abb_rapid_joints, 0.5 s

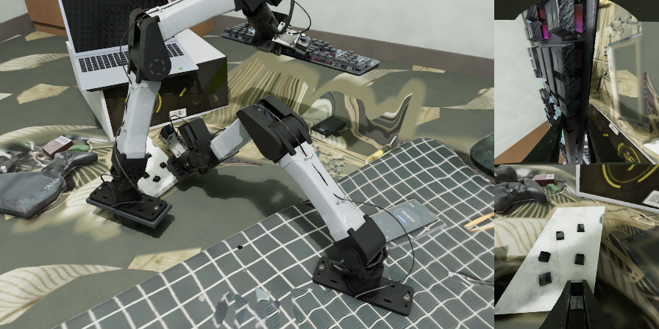R joints 70 146 96 12 -5 -4, 201 302 43, 19 78 -60, 97 -23 0, 17. L joints -33 110 122 -62 -15 74, 436 71 362, 65 -12 -75, -73 14 -66, 34. Camera -584 -310 822, 71 33 -62, 42 -91 0
T_ROB_R: MoveAbsJ [70.1,145.5,95.9,12.2,-4.9,-4.2], vmax, fine, tool0;
T_ROB_R: g_MoveTo 17.0;
T_ROB_L: MoveAbsJ [-32.7,110.2,122.3,-62.4,-14.5,73.6], vmax, fine, tool0;
T_ROB_L: g_MoveTo 34.4;

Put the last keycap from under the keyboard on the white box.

T_ROB_R: MoveAbsJ [70.5,146.4,95.1,13.9,-6.0,-4.6], vmax, fine, tool0;
T_ROB_R: g_MoveTo 3.1;
T_ROB_L: g_MoveTo 0.0;
